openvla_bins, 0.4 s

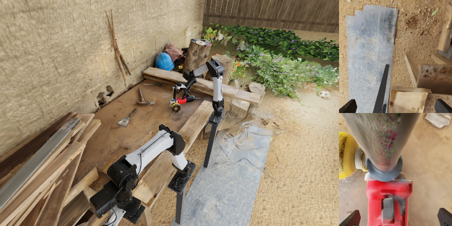R 93 -157 1529, -62 74 24, -47 -61 64, 94. L -168 396 656, -6 84 54, -90 -27 33, 91. Camera 929, 0 -77 -63

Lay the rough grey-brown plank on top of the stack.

135 90 89 131 124 132 255 128 128 128 128 128 128 249
